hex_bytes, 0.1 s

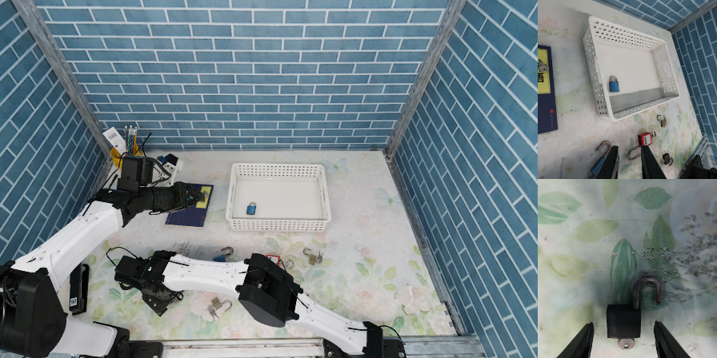R -269 846 280, -17 97 15, 62 -1 79, 58. L -190 659 486, 66 59 47, 73 -64 -22, 21. Camera 868, 1 77 64, 100 -1 0

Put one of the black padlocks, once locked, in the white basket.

80180B7FB8008008005EA800800800800800800C67
